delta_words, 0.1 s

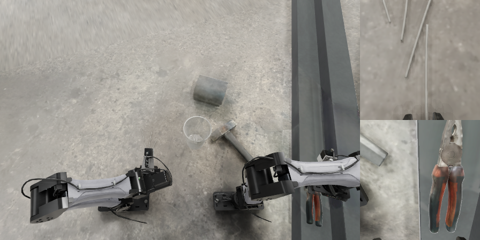R 472 758 138, 5 100 -1, 97 -5 -25, 64. L -118 931 260, 1 78 63, 100 2 -4, 19. Camera 952, 1 88 47, 100 -1 0

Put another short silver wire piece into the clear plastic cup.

R right 0 open 1 L right 3 down 11 away 2 tipaway 1 tipright 1 open 1
